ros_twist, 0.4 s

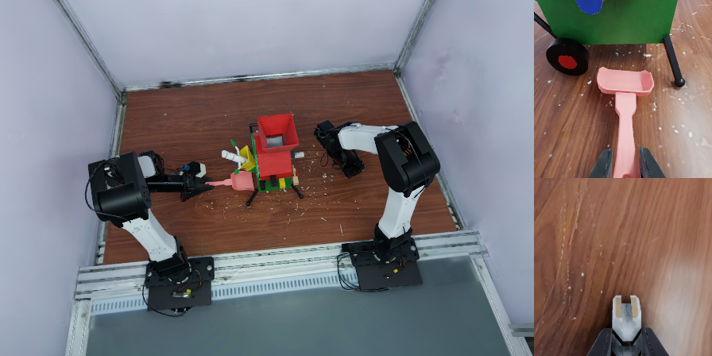R 284 -286 18, 8 -54 -84, -96 -26 8, 20. L 257 211 53, 12 -88 -45, -99 -11 -6, 18. Camera -199 45 936, 46 -2 -89, -9 -100 -2

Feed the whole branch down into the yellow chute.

right_twist: {linear: {x: 0.000, y: 0.000, z: 0.001}, angular: {x: 0.00, y: 0.00, z: 0.00}}
right_gripper: {position: 0.018}
left_twist: {linear: {x: 0.000, y: 0.000, z: 0.000}, angular: {x: 0.01, y: 0.00, z: 0.00}}
left_gripper: {position: 0.000}
